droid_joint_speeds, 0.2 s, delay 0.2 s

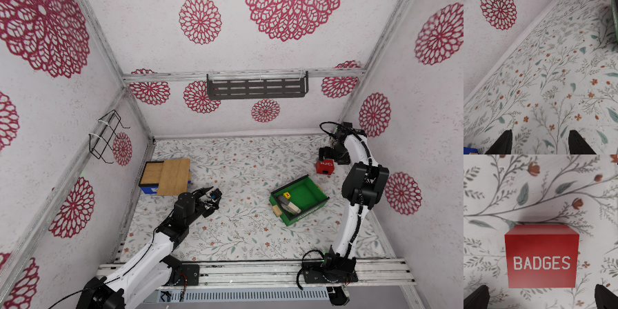R joints -16 131 119 -68 -1 -3, 474 -434 92, 20 -4 -98, -22 -98 0, 92. L joints -26 52 21 8 9 33, 273 139 159, 75 -54 -38, -66 -58 -47, 52. Camera -115 52 888, 64 1 -77, -2 -100 -3

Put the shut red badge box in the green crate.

[0.00, 0.18, -0.26, 0.47, 0.00, 0.00, 0.00, 0.00, 0.00, 0.00, 0.00, 0.00, 0.00, 0.44]
